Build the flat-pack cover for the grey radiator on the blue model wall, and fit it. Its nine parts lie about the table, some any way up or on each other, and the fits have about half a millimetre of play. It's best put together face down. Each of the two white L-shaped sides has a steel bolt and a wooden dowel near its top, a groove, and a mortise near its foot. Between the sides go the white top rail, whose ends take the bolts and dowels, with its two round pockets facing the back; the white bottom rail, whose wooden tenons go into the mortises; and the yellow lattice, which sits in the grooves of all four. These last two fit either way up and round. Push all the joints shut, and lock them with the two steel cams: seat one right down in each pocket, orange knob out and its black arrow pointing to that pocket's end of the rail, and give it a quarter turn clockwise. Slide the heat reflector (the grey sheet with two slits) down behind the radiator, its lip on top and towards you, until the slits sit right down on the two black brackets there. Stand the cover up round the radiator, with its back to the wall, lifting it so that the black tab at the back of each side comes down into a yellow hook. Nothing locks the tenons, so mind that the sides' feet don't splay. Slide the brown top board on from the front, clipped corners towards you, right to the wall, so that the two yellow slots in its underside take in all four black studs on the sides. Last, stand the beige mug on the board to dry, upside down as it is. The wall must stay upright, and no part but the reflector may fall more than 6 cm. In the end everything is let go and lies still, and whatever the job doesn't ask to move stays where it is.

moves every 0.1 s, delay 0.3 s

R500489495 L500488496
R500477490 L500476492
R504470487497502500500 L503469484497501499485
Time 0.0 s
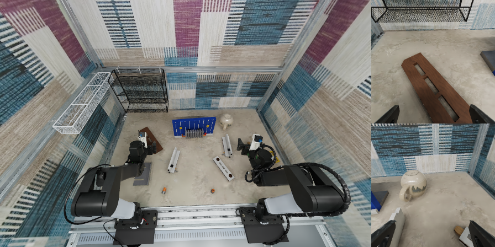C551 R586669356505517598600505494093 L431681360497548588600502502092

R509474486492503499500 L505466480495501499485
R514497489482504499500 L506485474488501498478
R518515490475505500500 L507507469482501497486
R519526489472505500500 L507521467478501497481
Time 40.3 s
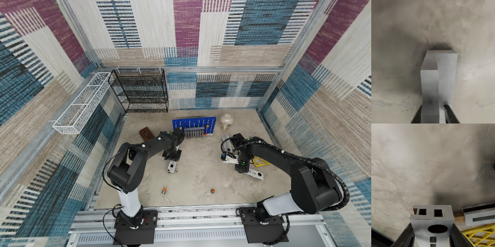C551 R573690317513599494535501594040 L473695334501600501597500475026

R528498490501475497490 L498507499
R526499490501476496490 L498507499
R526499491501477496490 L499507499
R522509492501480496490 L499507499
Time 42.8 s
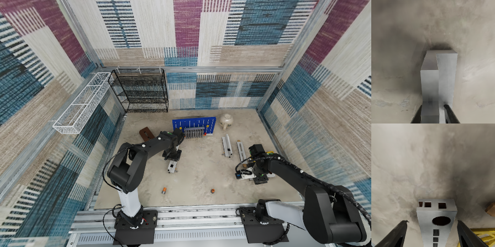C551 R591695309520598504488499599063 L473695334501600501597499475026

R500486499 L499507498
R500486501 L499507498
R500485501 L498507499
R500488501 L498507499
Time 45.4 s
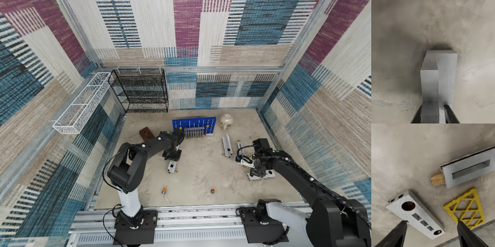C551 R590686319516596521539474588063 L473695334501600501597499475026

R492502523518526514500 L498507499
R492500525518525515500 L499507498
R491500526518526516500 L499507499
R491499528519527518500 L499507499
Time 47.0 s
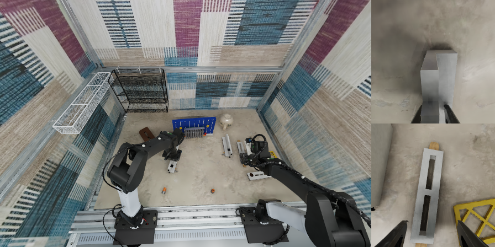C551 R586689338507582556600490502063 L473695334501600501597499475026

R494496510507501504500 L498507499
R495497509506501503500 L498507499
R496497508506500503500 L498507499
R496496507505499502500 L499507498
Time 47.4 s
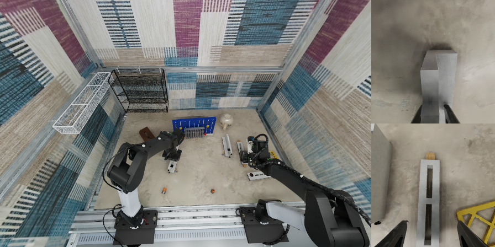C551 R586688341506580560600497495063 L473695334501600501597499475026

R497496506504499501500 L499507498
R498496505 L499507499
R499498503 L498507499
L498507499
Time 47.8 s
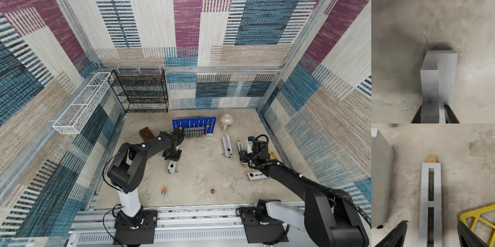C551 R585687342504577564600500494063 L473695334501600501597499475026

L498507499
L499507498
L499507498
R500508499 L499507498
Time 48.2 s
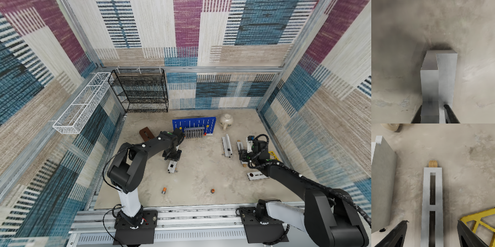C551 R585687343504576565600500494063 L473695334501600501597499475026

R500516499 L498507499
R500523498 L498507499
R500525499 L498507499
R500519503 L499507499
R500513506503500499500 L499507499
R501504507504500499500 L499507499
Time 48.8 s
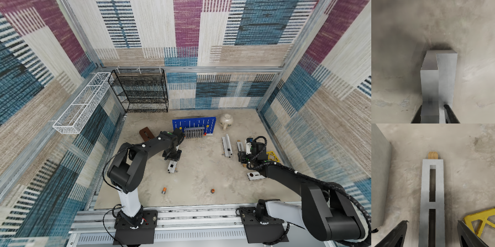C551 R585693342504578562600500494063 L473695334501600501597499475026

R501498506504500500500 L498507499
R501498502 L498507499
L499507499
L499507498
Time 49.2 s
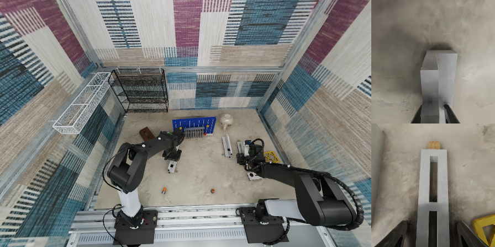C551 R584698342503578563600500494063 L473695334501600501597499475026

L499507498
R501500499500500499460 L498507499
R501500500500500499460 L498507499
R501499500500500499460 L498507499
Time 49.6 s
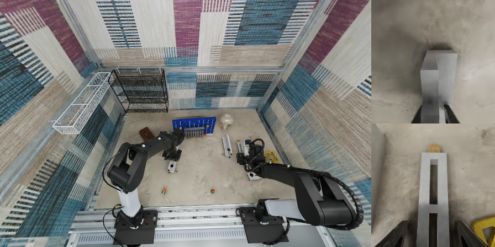C551 R584698343503577564600500494063 L473695334501600501597499475026

R501499500500500500465 L499507498
R500499500500500500465 L499507498
R500499500500499500465 L499507499
R499485500 L498507499
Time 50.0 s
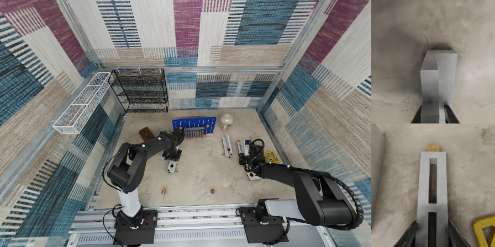C551 R584698343504577564600500494036 L473695334501600501597499475026

R499471500 L498507499
R492460500500496500490 L498507499
R486455503500492500490 L499507498
R479463499497488499490 L499507498
R473473494494485499490 L499507498
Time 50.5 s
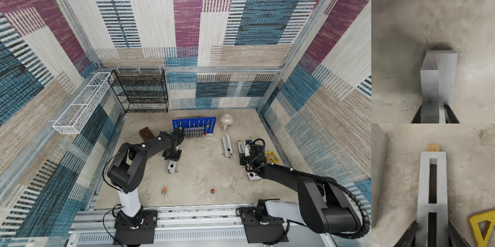C551 R584694342504577564600500495036 L473695334501600501597499475026

R472479492494484499490 L498507499
R473479493495484499490 L498507499
R472476495496483499490 L498507499
R469472497497481500490 L499507499
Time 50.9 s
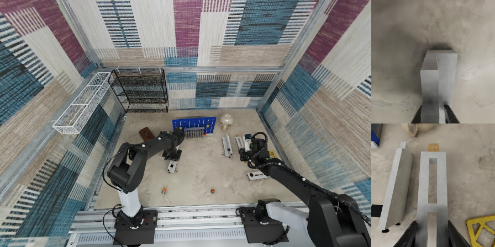C551 R579682343497576565600499506036 L473695334501600501597499475026

R467473497498480500490 L499507498
R467476496499480500490 L499507499
R468484495499481500490 L498507499
R469488495498481500490 L498507499
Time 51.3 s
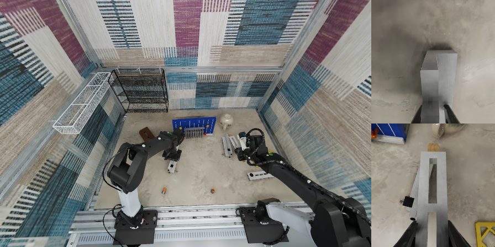C551 R570676342487579560597498523036 L473695334501600501597499475026

R467491496499480501490 L499507499
R464493498499479501490 L499507499
R462495498499478501490 L499507499
R461495498499478501490 L498507499
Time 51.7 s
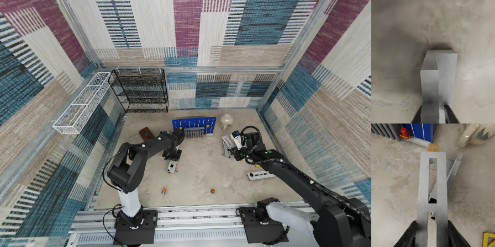C551 R561672340477580556591498541036 L473695334501600501597499475026

R463493499500479502490 L498507499
R464493499501480502490 L498507499
R465493499501480502490 L499507498
R465493499501480502490 L499507498
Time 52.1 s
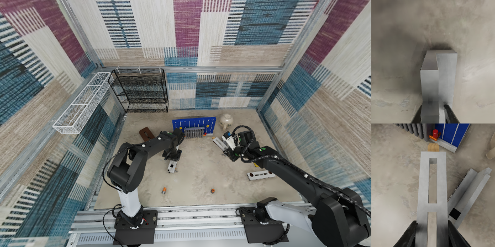C551 R551673339466581548581499559036 L473695334501600501597499475026

R463496499501479503490 L499507499
R461500499501478503490 L498507499
R461506498501479504490 L498507499
R462508500502480504490 L498507499
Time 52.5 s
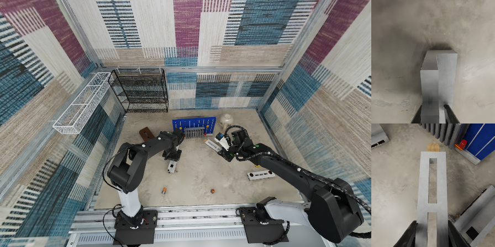C551 R541673338458581541569499573036 L473695334501600501597499475026

R464508501503481505490 L499507498
R465508503504482506490 L499507498
R462512503504481506490 L499507498
R459515503504480507490 L498507499
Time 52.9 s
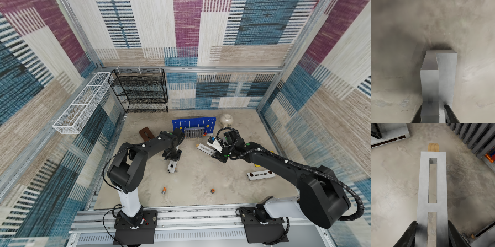C551 R532679336451582530553501585036 L473695334501600501597499475026

R464511503503482507490 L498507499
R468510504503485507490 L498507499
R472507505504489507490 L499507499
R474507505504490506490 L499507498
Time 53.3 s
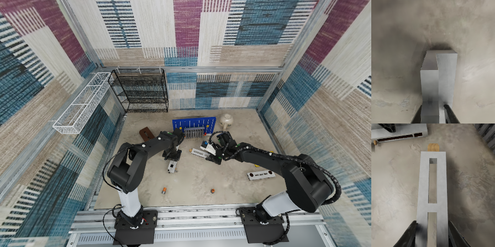C551 R522688335445581520536502593036 L473695334501600501597499475026

R477508503502492505490 L499507498
R480506503501493505490 L498507499
R483501503501495505490 L498507499
R485500503501496505490 L498507499
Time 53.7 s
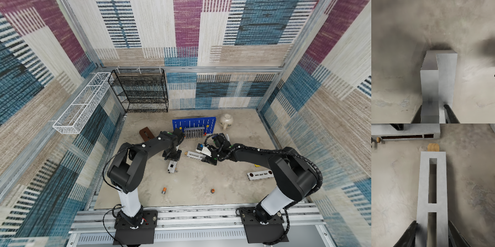C551 R518692336442579518529500596036 L473695334501600501597499475026

R486500503501497504490 L499507498
R487503502500497504490 L499507498
R488505501499497503490 L499507499
R488505501499498503490 L498507499
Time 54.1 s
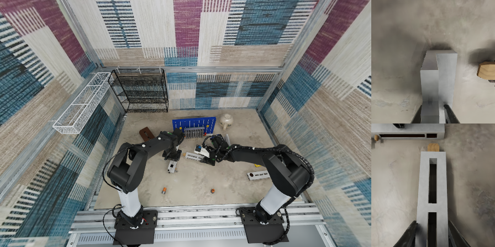C551 R516695336440579517527499596036 L473695334501600501597499475026

R488504501499498503490 L498507499
R489501501499498503490 L498507499
R492500500499498503490 L499507499
R493499500498498502490 L499507499
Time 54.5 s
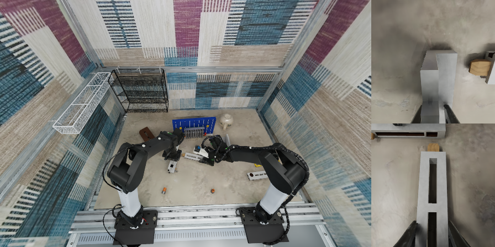C551 R514697337440578517526499597036 L473695334501600501597499475026

R493499499498498502490 L499507498
R493499499498499502490 L498507499
R493499499498499502490 L498507499
R494499499 L498507499
R495499499 L499507498
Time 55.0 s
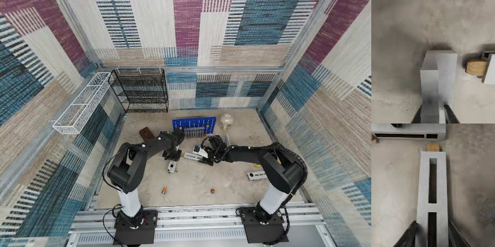C551 R513697337439578517525498597036 L473695334501600501597499475026

R498499499 L499507498
L499507499
L498507499
L498507499
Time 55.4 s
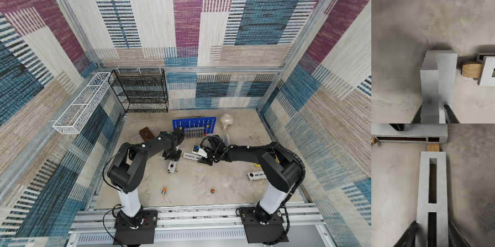C551 R512697337438577516524499597036 L473695334501600501597499475026

L498507499
R501500501500500499508 L499507499
R502501503 L499507498
R502501503499500498500 L499507498
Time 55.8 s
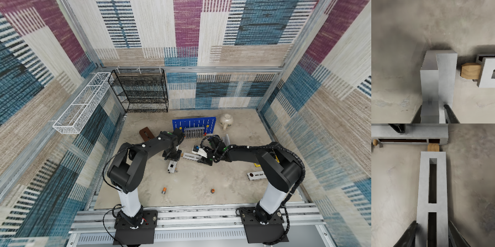C551 R512697337438577515524500597036 L473695334501600501597499475026

R503502503 L498507499
R504503501498500498500 L498507499
R504504500 L498507499
R502504498 L499507498
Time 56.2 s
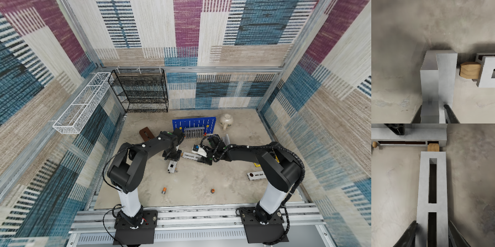C551 R511696338438577515524500597036 L473695334501600501597499475026

R499503498 L499507499
R498502499 L499507498
R497501501 L498507499
R498501501 L498507499
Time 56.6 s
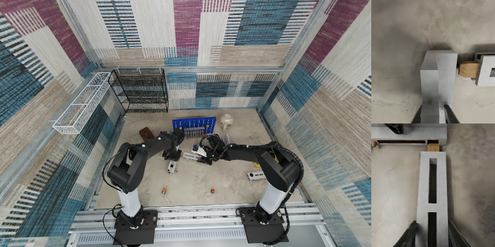C551 R511697338438577514524501597036 L473695334501600501597499475026

L498507499
L499507498
L499507498
L499507499
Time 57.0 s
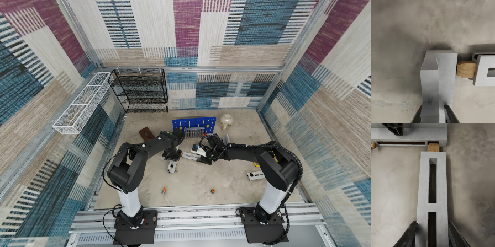C551 R511697338438577514524501597036 L473695334501600501597499475026

L498507499
R499501500 L498507499
L498507499
R498500501 L499507499
L499507498
R499500502 L499507498
R499501502 L498507499
R499501501 L498507499
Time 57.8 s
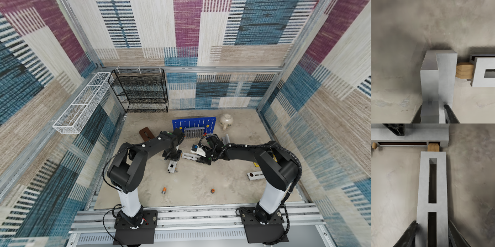C551 R510697338438578513524502597036 L473695334501600501597499475026

R498501501 L498507499
R498500502 L499507498
R498500502 L499507499
R497500502 L499507499
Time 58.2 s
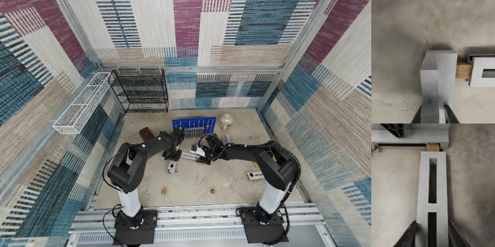C551 R509697338438578513524502597036 L473695334501600501597499475026

R496500502 L498507499
R495500503 L498507499
R494500503 L498507499
R493500502 L499507498
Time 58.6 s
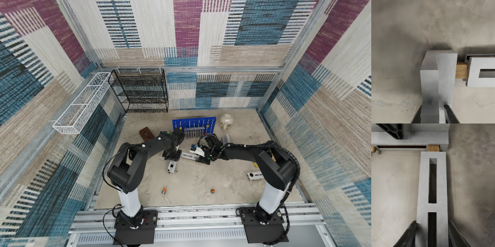C551 R508697338439578514524502597036 L473695334501600501597499475026

R494499502 L499507498
R493499502 L499507499
R493499502 L498507499
R494500502 L498507499
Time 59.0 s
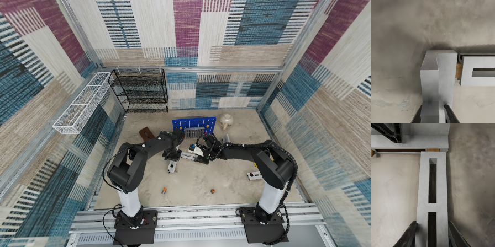C551 R507697339439578514524502597036 L473695334501600501597499475026

R495500502 L498507499
R495500502 L499507499
R496500502 L499507498
R496500502 L499507498
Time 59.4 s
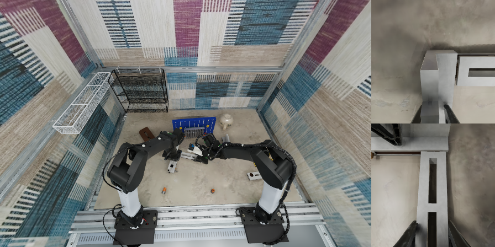C551 R506697339439578513524502597036 L473695334501600501597499475026

R496500502 L498507499
R496500501 L498507499
R496500501 L498507499
R496500501 L499507498
R497499501 L499507498
R497499501 L499507498
R498499501 L498507499
R498499501 L498507499
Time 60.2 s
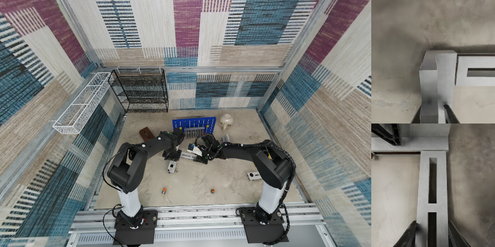C551 R505697339440579514524502597036 L473695334501600501597500475026

R498499501 L498507499
R499499501 L499507498
R499499501 L499507498
R501499501500500500528 L499507498
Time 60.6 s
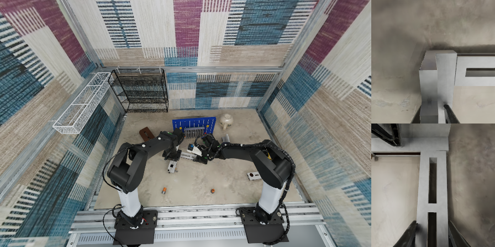C551 R505697339440579514524502597036 L473695334501600501597500475026

R504499501500500500528 L498507499
R506489500499500499516 L498507499
R509479499 L498507499
R513469497496504497500 L499507498
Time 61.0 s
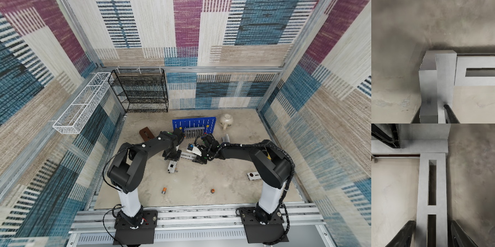C551 R504697339439578515524501597055 L473695334501600501597500475026

R519461494494508496500 L499507498
R526468491491513494500 L498507499
R532481490489518492500 L498507499
R539496488487522490500 L498507499
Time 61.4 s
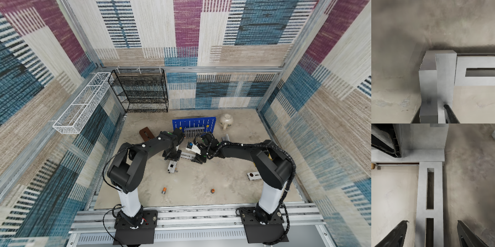C551 R503693340438577515525501597063 L473695334501600501597500475026

R543504486485525488500 L499507498
R547506484485527488500 L499507498
R549506483484529487500 L499507498
R549506484485528488500 L498507499
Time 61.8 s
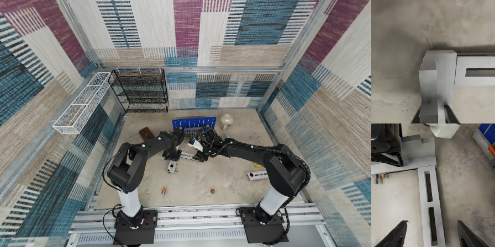C551 R507685340442579519539507592063 L473695334501600501597500475026

R547506484487527488500 L498507499
R548506483487527488500 L498507499
R549506483487528488500 L499507498
R551505483488529488500 L499507498
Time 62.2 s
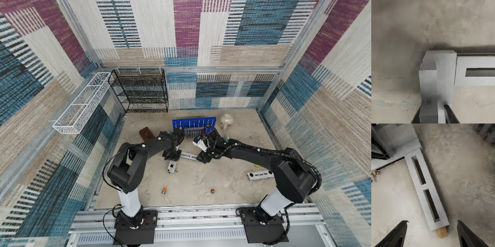C551 R514685337452585522561514578063 L473695334501600501597500475026

R553506483488531487500 L498507499
R553506483489530487500 L498507499
R551506483490528488500 L498507499
R551506482490528488500 L499507498
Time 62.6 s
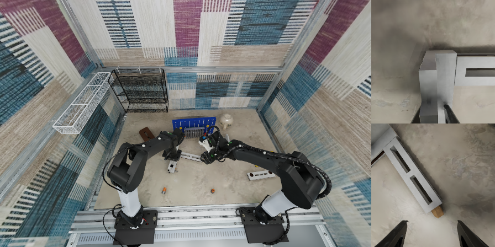C551 R523685335464590524581517556063 L473695334501600501597500475026

R552506481491528488500 L499507498
R553505480491530487500 L499507498
R554505479491531487500 L498507499
R554505479492530487500 L498507499
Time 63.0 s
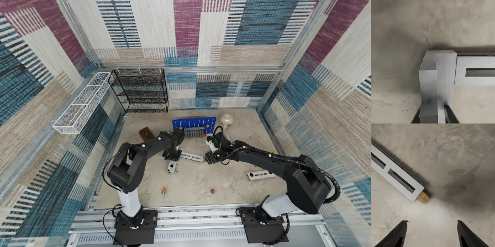C551 R530686333473593525592516536063 L473695334501600501597500475026

R553505479493529487500 L498507499
R553505478493528486500 L499507498
R552504478494528486500 L499507498
R554503478495529486500 L499507498
